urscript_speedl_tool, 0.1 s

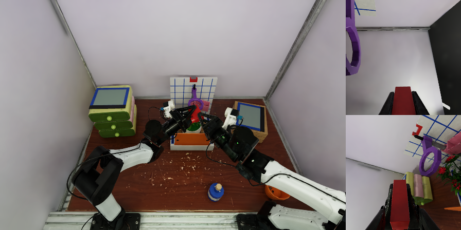R 106 546 427, -54 6 84, 30 95 13, 44. L 78 545 471, 80 -31 52, -28 -95 -14, 22. Camera 883, -1 78 63, 100 1 0

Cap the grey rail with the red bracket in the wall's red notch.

speedl(in_tool([0.000, 0.000, 0.000, 0.00, 0.00, 0.00]), a=5) # right
rq_move(129) # right
speedl(in_tool([0.000, 0.000, 0.000, 0.00, 0.00, 0.00]), a=5) # left
rq_move(226) # left
